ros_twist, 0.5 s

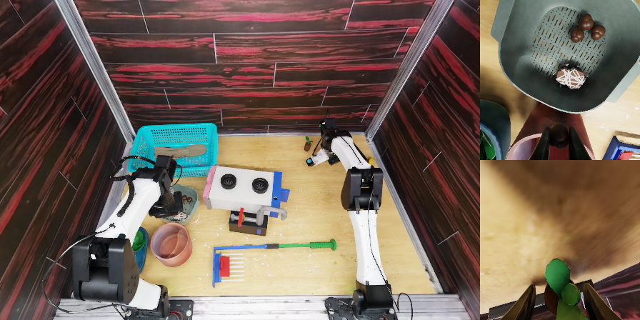R 594 -365 21, 34 -43 -84, 93 28 24, 47. L 277 292 114, 12 6 -99, 21 -98 -4, 20. Camera -117 52 882, 63 0 -78, -1 -100 -1

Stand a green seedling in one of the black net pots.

right_twist: {linear: {x: 0.000, y: 0.000, z: 0.000}, angular: {x: 0.00, y: 0.00, z: 0.00}}
right_gripper: {position: 0.046}
left_twist: {linear: {x: -0.099, y: -0.009, z: -0.050}, angular: {x: -0.07, y: 0.06, z: -0.01}}
left_gripper: {position: 0.008}
